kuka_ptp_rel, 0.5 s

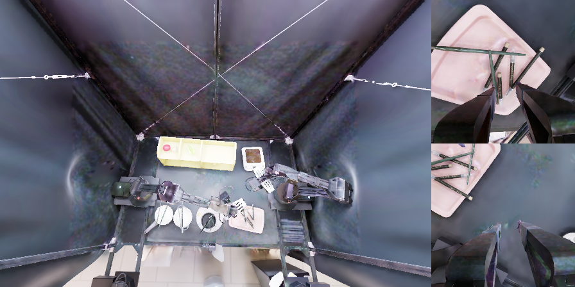R joints -19 -37 39 17 73 -51, 11 -242 217, -18 31 -93, 86 51 0, 16. L joints -13 45 -40 12 62 -143, -116 -162 100, 9 -40 -91, 57 -73 38, 20. Camera -216 3 1248, 44 -1 -90, 2 -100 2

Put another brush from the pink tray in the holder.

R: GRIP(16.5)
L: PTP_REL {A1 -0.06, A2 1.73, A3 2.45, A4 1.34, A5 -4.33, A6 -2.46}
L: GRIP(20.1)
